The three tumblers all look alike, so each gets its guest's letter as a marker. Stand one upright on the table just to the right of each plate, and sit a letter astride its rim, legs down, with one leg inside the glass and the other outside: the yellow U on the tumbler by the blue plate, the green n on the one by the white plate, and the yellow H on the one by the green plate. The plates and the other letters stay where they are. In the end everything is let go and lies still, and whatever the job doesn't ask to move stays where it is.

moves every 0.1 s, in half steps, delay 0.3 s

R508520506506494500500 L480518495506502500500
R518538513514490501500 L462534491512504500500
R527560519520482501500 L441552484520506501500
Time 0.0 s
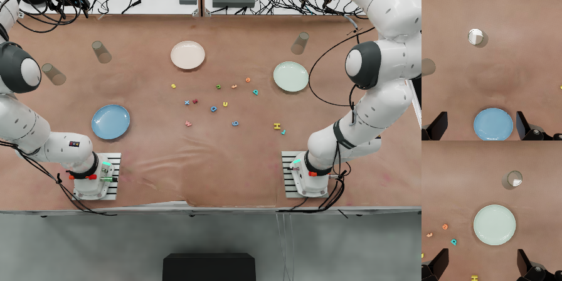C570 R608700475500600496600500500089e619635359 L358701459499600492600502509089e360632346

R537570513524480501500 L425558473524508501500
R540564502524480501500 L425552463526510503500
R540560496524480501500 L426548457526510503500
R538556492526478503500 L428548455528510503500
R536556493526478505500 L428550457528510503500
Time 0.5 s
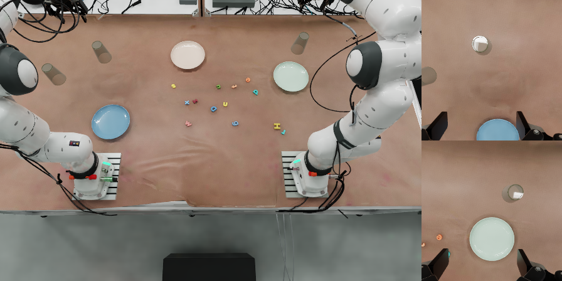C570 R610709481499600506600500507089e619634358 L351709460499600499600501508089e359631342

R534558495526478507500 L426554457528510503500
R534560497526478509500 L426556459528512503500
R532560499526478509500 L429554461528512501500
R532560499528478509500 L431554461528510501500
R532558501528478509500 L433552463528510499500
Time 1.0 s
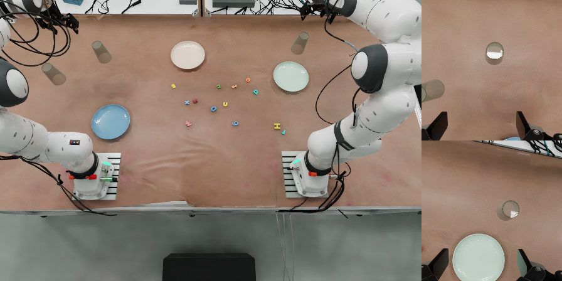C570 R617722485497598521598499521089e621633354 L337721456498599515600501504089e357628331

R532558503526478509500 L437550466528510497500
R534560507526478511500 L439550468530510497500
R534564513526480511500 L437550470530510497500
R535568519524480509500 L437550470530508497500
R533568523524480509500 L439550470528508497500
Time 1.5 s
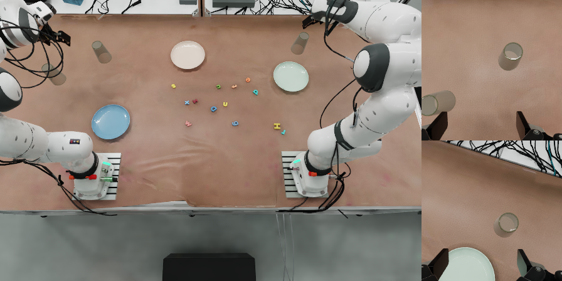C570 R622735488487592536594500535089e623633354 L323733452498595530600502498089e355628326

R529566525522480509500 L441552474528508497500
R527560527522482509500 L443556480528510499500
R529558531522482511500 L439560486526510499500
R529558537524482513500 L436562489522508501500
R521538535518486509500 L448546496516506505500
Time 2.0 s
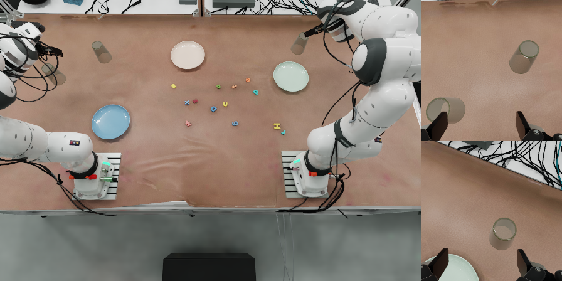C570 R629748490475585546588501547089e624635360 L310743447503588547600500494089e352628326

R515530533514488509500 L452532504512504506500
R511528532516488511500 L446532508516504505500
R509532534517484515500 L438542506522506501500
R511532530518486513500 L440544504520506501500
R517534531516488513500 L434546503518506501500
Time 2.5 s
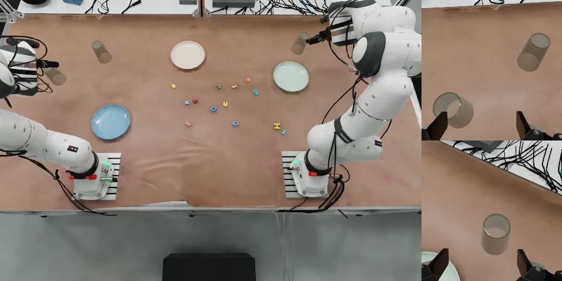C570 R634759492467579552584499555089e629640369 L301754442506582557599499490089e349629333

R515530531516488513500 L436540505516506501500
R511524530514490513500 L440536506516506501500
R507516528512492510500 L444532504514504501500
R505510526512494508500 L452526504514504503500
R501504524510496506500 L462520506512502502500
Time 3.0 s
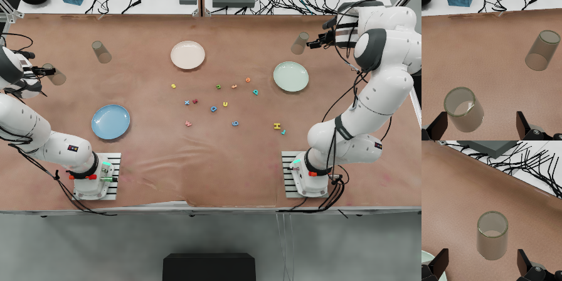C570 R637766495458573554579500562089e633644374 L292762440510574566599499487089e349632344

R499500520510496506500 L468514507510502502500
R499498518508498506500 L474508509510502500500
R497494516508498506500 L474506509510502500500
R497492516506498506500 L474506507510502500500
R497492514506500504500 L472508505510502502500
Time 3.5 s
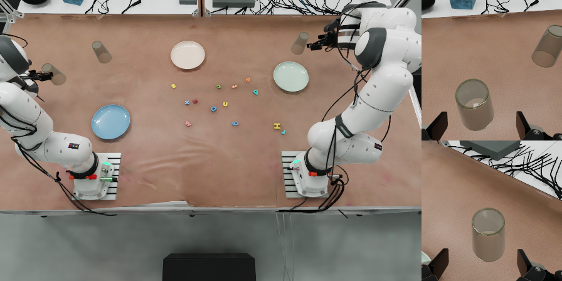C570 R638770496454570555577500564089e636647377 L286767439511571570599499485089e348635352

R497492514506500504500 L474508505508502502500
R497492514506500504500 L478504507508500502500
R500494512 L482500509506500502500
R502496508 L486496509
R502498504 L488494510
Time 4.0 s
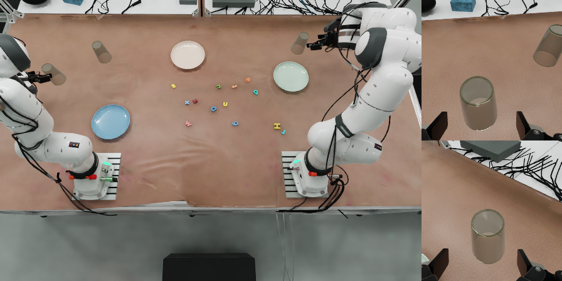C570 R638770497453569556576500565089e637648378 L284769439513568572599499484089e347636355

L488494510
L488494508
L490496506
L492500504
L496500502
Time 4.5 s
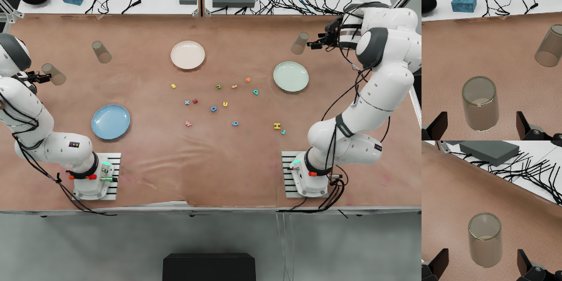C570 R638769498452567557576500565089e638648378 L283769439512568573599500484089e347637357

hold
hold
hold
hold
L502514512
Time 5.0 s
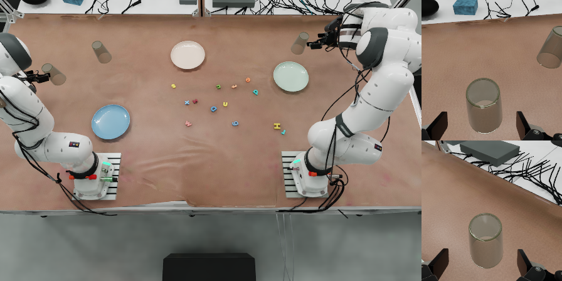C570 R638769499452567557576500565089e638648378 L282769440512567573599501483089e346638358

L503530526
L504548540
L506560548
L506560546
L504554540
L503544534
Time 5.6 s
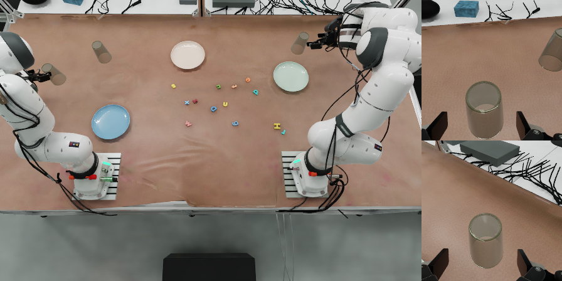C570 R638769499452567557576500565089e638648378 L282771443512565575599501484089e347639361

L501532528
L503524524
L503516516
L503512514
L503512514
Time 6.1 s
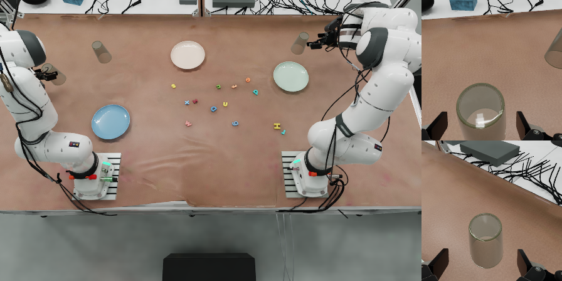C570 R638769499452567557576500565089e638648378 L283779450512567574599501484089e348646371

L505512516
L505516516
L505514514
L504512508
L504508504
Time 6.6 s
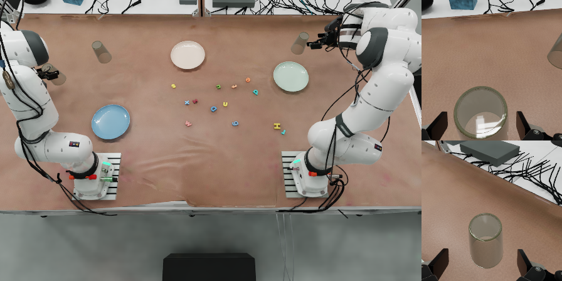C570 R638769499452567557576500565089e638648378 L283781452512567574599501484089e348648374

L504504502
L504502502
L504500502
L504500502
hold
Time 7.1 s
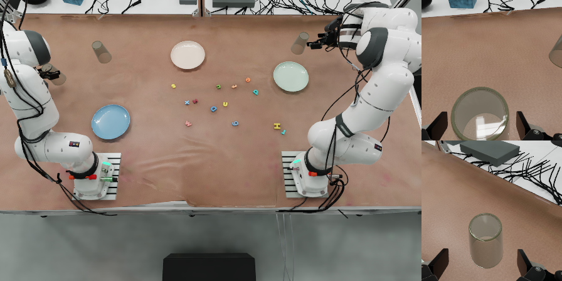C570 R638769499452567557576500565089e638648378 L283783453512567573599501483089e348649375

hold
hold
hold
L500498500500500500460
L500498500500500500460
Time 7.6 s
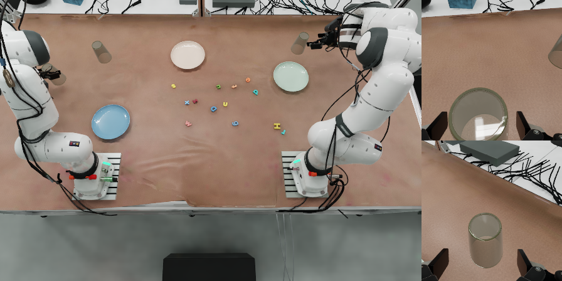C570 R638769499452567557576500565089e638648378 L284783454512567574599500483089e347650375

L500498498500500500460
L500498498500500500477
L500498498500500500480
L500498498500500500480
L500498498500500500480
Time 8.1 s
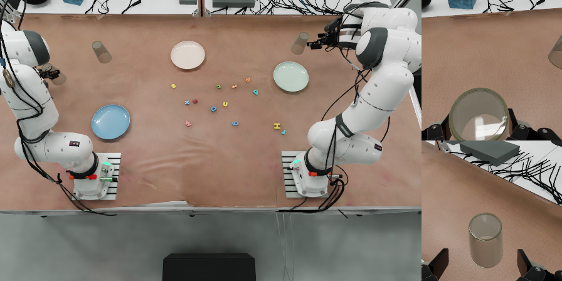C570 R638769498452567557576500565089e638648378 L284783454512567574599500483068e347649375

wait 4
L504472498494500502490
L504446496490500502490
L510436494476502503490
L518432493464500503490
L520444491456500506490
L522460489452500508490
L521480485450500508490
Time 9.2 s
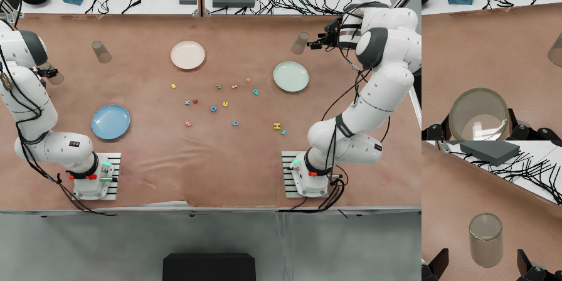C570 R638769498452567557576500565089e638648378 L283779453512572568598501482068e348646372

L517492481448498510490
L511498480445498512490
L507500482445498514490
L505502484445498514490
L505506484443498514490
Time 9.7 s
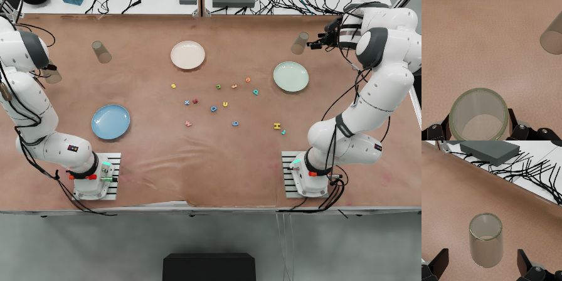C570 R638769498452567557576500565089e638648378 L287772451509590543598500480068e355642366

L499510482439498514490
L495510484437500518490
L491510484437500520490
L489510482437500522490
L489510482437498524490
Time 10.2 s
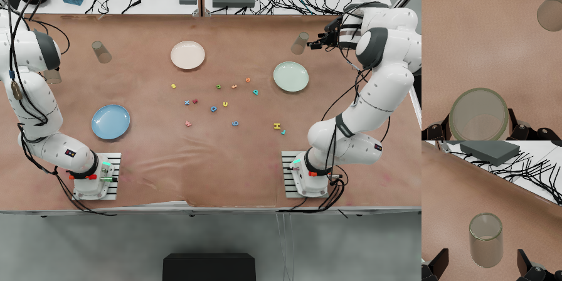C570 R638769498452567557576500565089e638648378 L292771448506599514597497478068e362644369

L489508480435498525490
L487508481437500526490
L487510481439500526490
L489514486443500526490
L489518486445500526490
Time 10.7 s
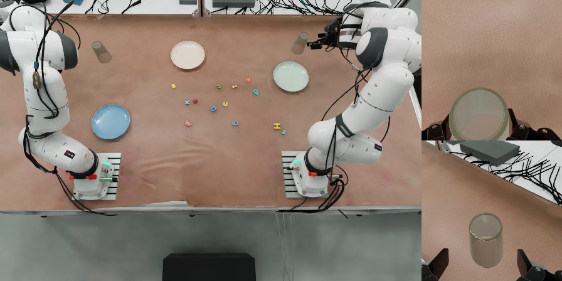C570 R638769498452567557576500565089e638648378 L294773445500598480597495476068e368654380

L487524485447500524490
L485528485449500522490
L482534487453500522490
L482538489457500522490
L484542489461500522490
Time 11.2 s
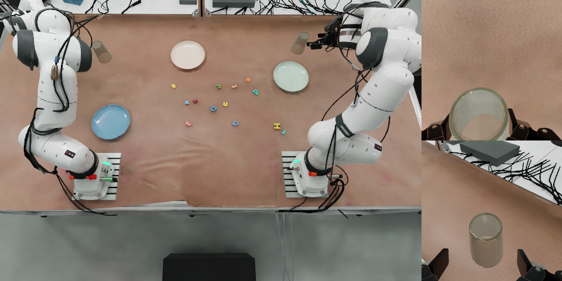C570 R638769498452567557576500565089e638648378 L297777442492588453597496475068e371667390

L486544489463500521490
L486542491467500521490
L486542493471500519490
L484536495477500519490
L484530495483500517490
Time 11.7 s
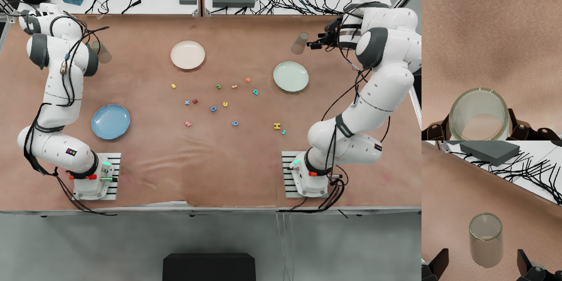C570 R638769498452567557576500565089e638648378 L297786440487576436596495474068e369682397

L486520495485498515490
L488512494487498514490
L488502494489498514490
L488500494491498514490
L490500494491498514521
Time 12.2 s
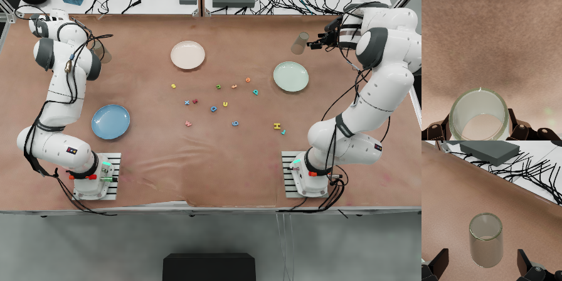C570 R638769498452567557576500565089e638648378 L297794440485571431596495474068e367691400

L490500494491498514521
L490500494491500514521
L490500494491500514513
L492500494492500512500
L494498496494500508500
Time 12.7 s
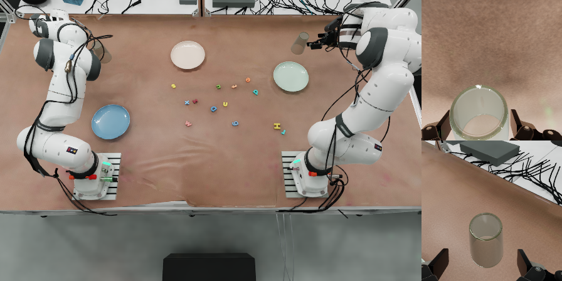C570 R638769498452567557576500565089e638648378 L297794440485570431597496474082e366692400

L496498498496500504500
L496496500
L496494500
L496492500
L496494498
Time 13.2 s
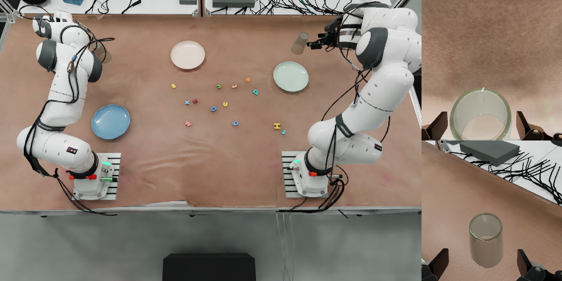C570 R638769498452567557576500565089e638648378 L296795439481567428597500474089e366695401

L498492498510500496500
L500492496520500495500
L504486494534500489500
L513480486545500484500
L525476479553500478500
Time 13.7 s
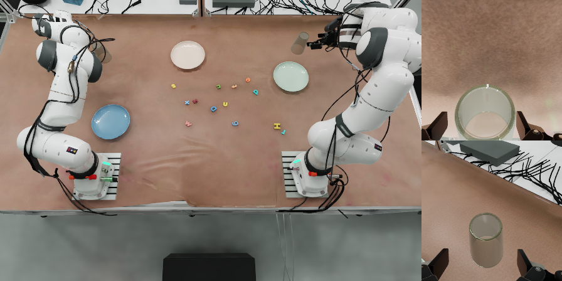C570 R638769498452567557576500565089e638648378 L294794440480567428597501475089e366693400

L533474471557498476500
L539480468559498474500
L541484466561500474500
L541490466561500474500
L541492466561500476500
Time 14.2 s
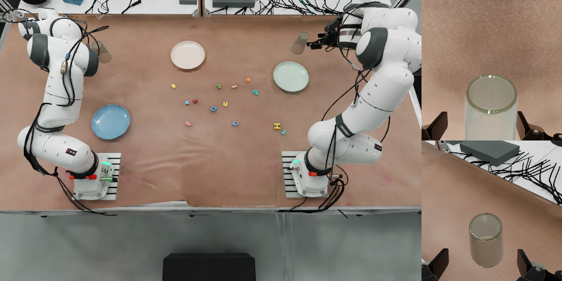C570 R638769498452567557576500565089e638648378 L290790442482583448596504474089e369679396

L543494468559500476500
L541494470559500476500
L543496474559502478500
L543496478561502478500
L541498482561502478500
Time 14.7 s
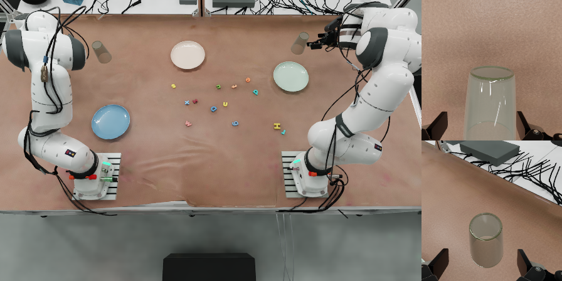C570 R638769498452567557576500565089e638648378 L289788440492597479597503475089e368659385

L537496481561500478500
L531494481561500480500
L527492481559500484500
L525492481559500486500
L523494481557500488500
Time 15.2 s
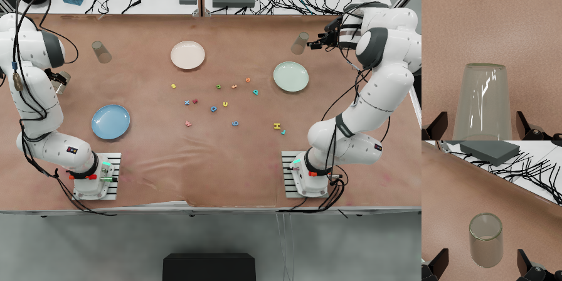C570 R638769498452567557576500565089e638648378 L291791438503599514597500475089e358648375

L519496479550500490500
L521498479544500490500
L523496483534500491500
L523498485532500491500
L525502485532500491500
